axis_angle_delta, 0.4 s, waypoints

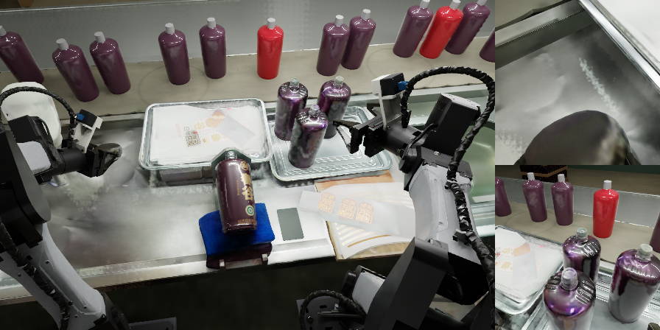R 326 -282 250, 88 40 -26, 42 -91 -1, 92. L 448 297 68, 64 -43 -63, -55 -84 2, 60. Camera -113 4 711, 59 -8 -80, -13 -99 1

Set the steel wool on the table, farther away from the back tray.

right position: 0.0 0.0 0.0; gripper: 9.3
left position: -15.1 6.8 -0.3; rotation: 0.14 0.22 0.97 15.3; gripper: 1.9
